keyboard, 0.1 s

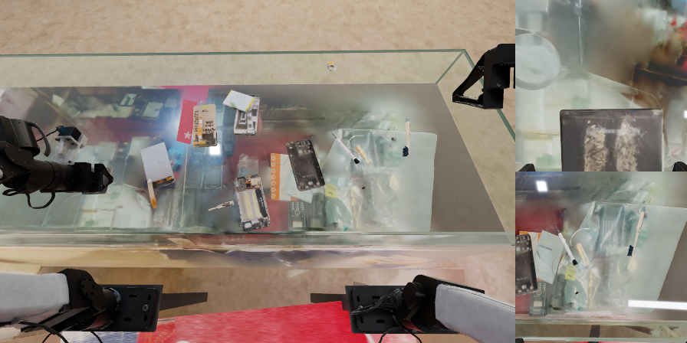R 323 247 240, 0 88 48, 100 1 -1, 95. L -432 544 253, -1 94 35, 100 0 2, 85. Camera 559, -1 89 45, 100 2 0

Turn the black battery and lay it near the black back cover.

L> a1 x6
